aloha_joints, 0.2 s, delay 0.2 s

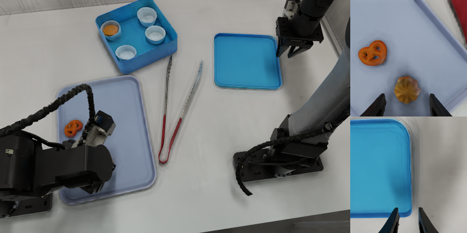R joints -18 100 66 -60 -1 -5, 273 -400 59, -6 3 -100, -23 -97 -2, 28. L joints -90 68 31 -37 -19 -51, 54 95 46, 32 -25 -91, -60 -80 1, 60. Camera -100 -52 597, 40 -6 -92, -14 -99 0
[-1.573, 1.191, 0.542, -0.654, -0.326, -0.883, 0.65, -0.322, 1.750, 1.160, -1.046, -0.013, -0.094, 0.30]

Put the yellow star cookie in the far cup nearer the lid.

[-1.575, 1.190, 0.549, -0.668, -0.328, -0.879, 0.65, -0.327, 1.743, 1.147, -0.979, -0.005, -0.127, 0.31]
